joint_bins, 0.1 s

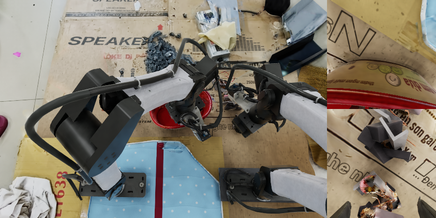R joints 4 77 34 -43 -2 -33, 198 -200 41, 7 4 -100, 60 -80 1, 79. L joints -44 103 62 -49 4 106, 215 0 53, -4 -5 -100, -52 86 -2, 38. Camera -10 34 716, 35 5 -94, 2 -100 -5

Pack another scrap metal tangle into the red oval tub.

128 128 128 128 128 128 219 128 128 128 128 128 128 139
